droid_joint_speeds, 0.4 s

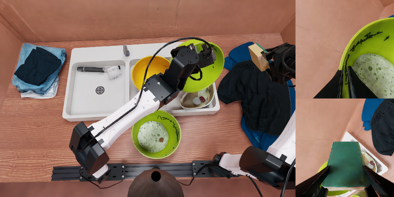R joints -33 86 105 -71 -33 35, 339 -371 372, 73 16 -67, -54 -47 -70, 55. L joints -50 103 94 -6 -24 48, 403 -131 370, 88 -42 -24, -43 -43 -80, 7. Camera 3 19 887, 38 2 -93, -3 -100 -4

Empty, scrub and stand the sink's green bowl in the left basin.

[0.00, 0.00, 0.00, 0.00, 0.00, 0.00, 0.84, 0.04, -0.10, 0.01, -0.23, -0.08, -0.34, 1.00]
